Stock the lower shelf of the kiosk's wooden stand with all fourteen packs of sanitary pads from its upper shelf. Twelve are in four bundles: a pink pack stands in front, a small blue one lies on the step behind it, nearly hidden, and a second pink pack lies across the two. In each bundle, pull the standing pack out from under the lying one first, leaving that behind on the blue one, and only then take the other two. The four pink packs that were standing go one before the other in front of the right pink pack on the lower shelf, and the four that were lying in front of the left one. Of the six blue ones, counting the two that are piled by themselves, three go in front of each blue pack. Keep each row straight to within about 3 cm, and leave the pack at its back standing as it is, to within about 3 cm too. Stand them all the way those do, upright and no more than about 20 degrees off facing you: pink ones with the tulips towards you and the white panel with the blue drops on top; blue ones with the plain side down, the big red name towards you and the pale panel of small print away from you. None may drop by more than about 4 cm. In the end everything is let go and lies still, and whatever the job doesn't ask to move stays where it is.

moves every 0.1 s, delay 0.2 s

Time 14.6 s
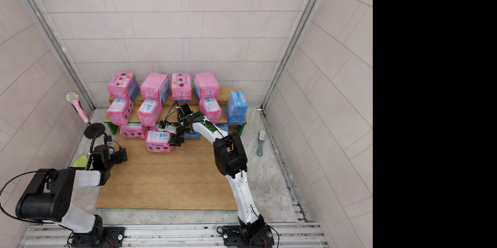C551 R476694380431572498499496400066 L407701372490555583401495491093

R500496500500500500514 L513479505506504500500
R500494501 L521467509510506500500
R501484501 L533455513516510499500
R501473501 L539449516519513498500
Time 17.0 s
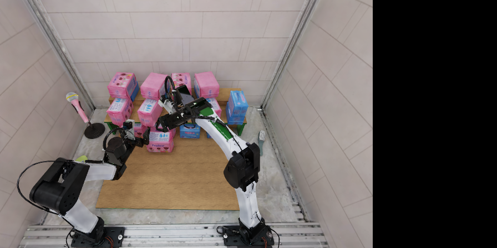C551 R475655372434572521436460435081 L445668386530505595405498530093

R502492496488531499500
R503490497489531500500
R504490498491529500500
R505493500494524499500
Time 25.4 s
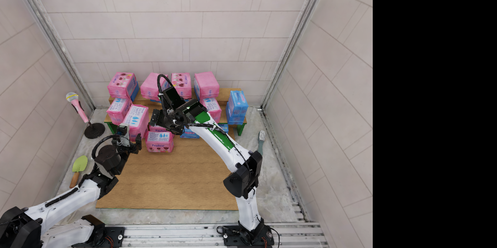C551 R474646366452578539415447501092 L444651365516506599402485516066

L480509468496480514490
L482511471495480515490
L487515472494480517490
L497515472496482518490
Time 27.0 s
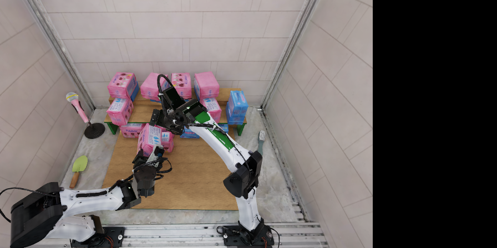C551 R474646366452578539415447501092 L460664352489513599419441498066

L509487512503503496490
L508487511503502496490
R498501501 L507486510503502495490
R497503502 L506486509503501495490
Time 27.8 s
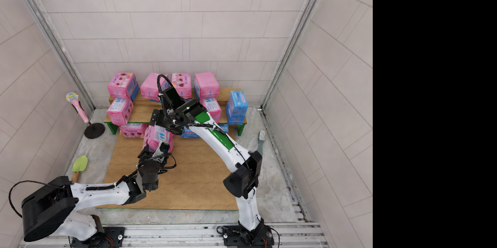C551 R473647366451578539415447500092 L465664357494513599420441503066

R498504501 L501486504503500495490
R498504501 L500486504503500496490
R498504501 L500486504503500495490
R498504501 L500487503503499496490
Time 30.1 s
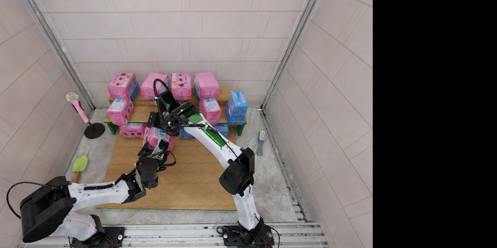C551 R469654369452579539415447501092 L466661358494511599417444501066

R494510504
R496509503
R496510503
R496511503
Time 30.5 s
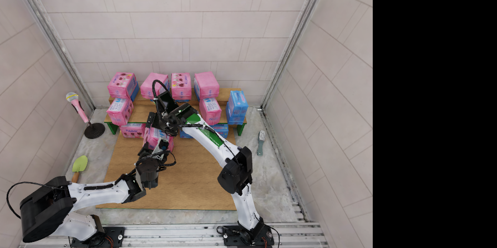C551 R467656371451578539415447500092 L466661358494511599417444501066

R497510503
R498509502
R499507501
R500505500
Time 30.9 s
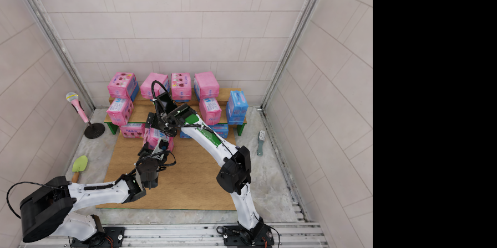C551 R466657372451578539415447500092 L466661358494511599417444501066

R500505500
R500504500
R500503500
R500502500
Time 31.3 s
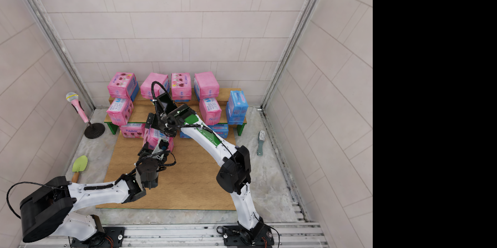C551 R466658372451578539415447500092 L466661358494511599417444501066

hold
hold
hold
R500500501500501499460
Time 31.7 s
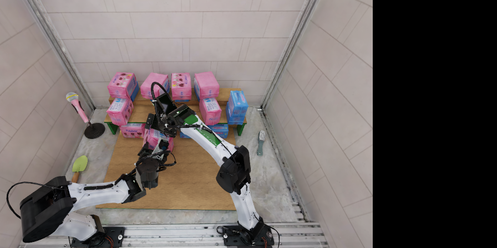C551 R466659372451578539415447500092 L466661358494511599417444501066

R500499501500501499460
R500499501500501500460
R500497500500500500460
R500498500500500500460
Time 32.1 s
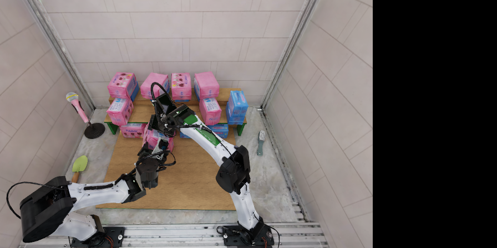C551 R466659372452579539415448501067 L465661358493511599417444501066

R500498500500500500460
R500498500501500500460
R501498500
R500498499
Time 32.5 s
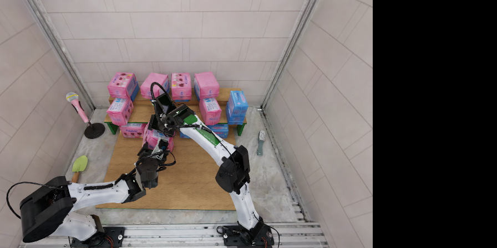C551 R466659372452579539415448501066 L465661358493511599417444501066

R500498500
R500498500
R500498499
R500498500
R500498500
hold
R500498499
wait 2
R501498499
R501498499
hold
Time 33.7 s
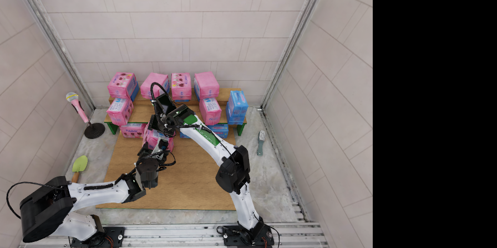C551 R466659372452579539415448501066 L465661358493511599417444501066

hold
hold
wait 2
L500500500500500500528
L500500500500500500528
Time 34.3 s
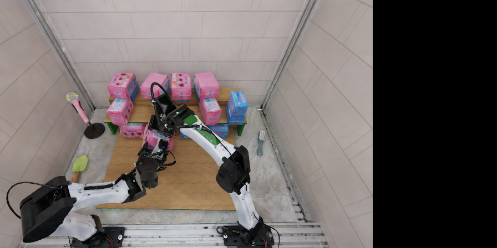C551 R466659372452578539415448501066 L465661358493511599417444501066

L500500500500500500524
R500496501 L499502499
R500495502 L499502499
R500495502 L499503499
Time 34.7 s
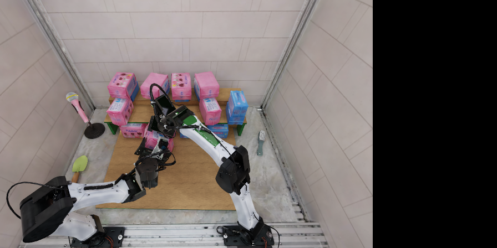C551 R466660371453579539414449501066 L465660358494510599417445501092

R500495502 L499502497
R500495502 L499502495
R500495502 L500502485
R500495502 L501501475
R499494501 L498501465
R499494500501498501490 L494503460498497501500
R499492498503494499490 L488503459497498500500
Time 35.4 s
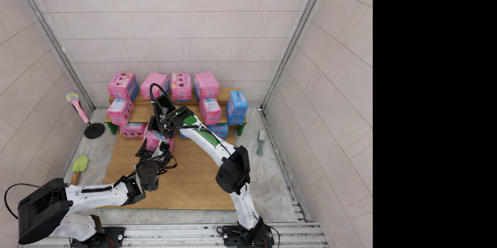C551 R466660371453579539414449501067 L468659355497510599417445502092

R499491495504491498490 L482502459496499500500
R499491493506487497490 L471498464496500499500
R499493491506485496490 L464496469496500499500
R499494490506485496490 L463499475496500501500
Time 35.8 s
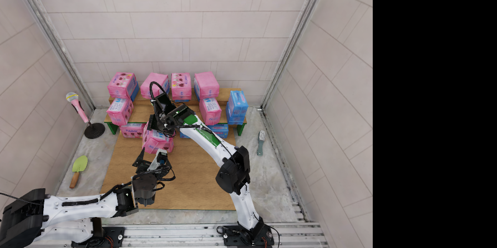C551 R465657371451578539414449494067 L468655341502510599414449507092

R500496488506483495490 L460502482495500502500
R500499487506482495490 L458505487494500503500
R500501487506483495490 L460508491493500504500
R501506484506481494490 L463510501491500503500
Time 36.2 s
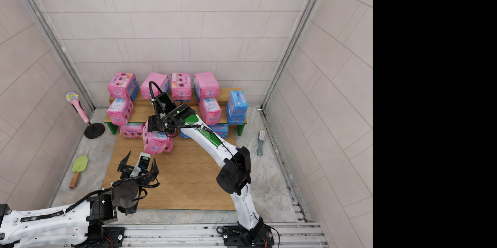C551 R465656369449578537414453481067 L459648333505510599411456509092

R502509482506478492490 L464513511489500503500
R501509480506477492490 L470511524488499502500
R500508480507477493490 L479506530488501499500
R501508480505481494490 L490503528490503498500
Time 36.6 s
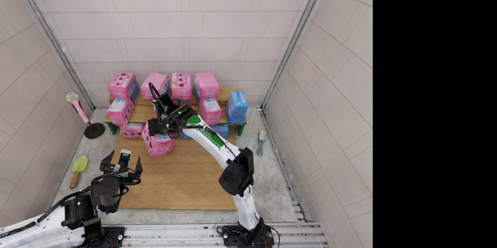C551 R466656366447578532417460461067 L442646334502515599409460508092

R500508480505482495490 L495504530490505497500
R498508480505482495490 L495504533491505496500
R496509479504481495490 L492502537491504495500
R495508483503485496490 L498501525494504496500
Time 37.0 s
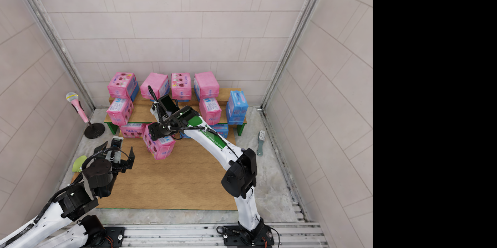C551 R467657363446579528423467446067 L435645343497522598407463506092

R495510483502485496490 L498498524494506494500
R496512482502485496490 L494498527494505493500
R496515480502483495490 L483494534493502491500
R496513482501487496490 L492497524494503493500
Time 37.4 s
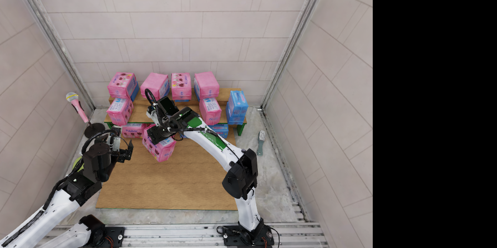C551 R467657359445580525431474432067 L430647355498532595406467510092

R494513483502486496490 L495502523492505492500
R494515482502485496490 L492503525491505491500
R493518481502483495490 L482503534489503489500
R494515484501486496490 L489505523492503491500
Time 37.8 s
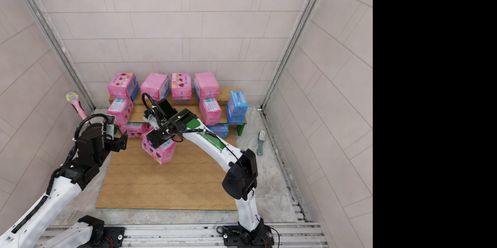C551 R466660356445581521439479423067 L424645364500538593404473510092

R493517485502485496490 L492507522492505490500
R492522485502483495490 L490508523492505489500
R491526485502483495490 L485506529492504489500
R488533485502480493490 L486511530492504488500
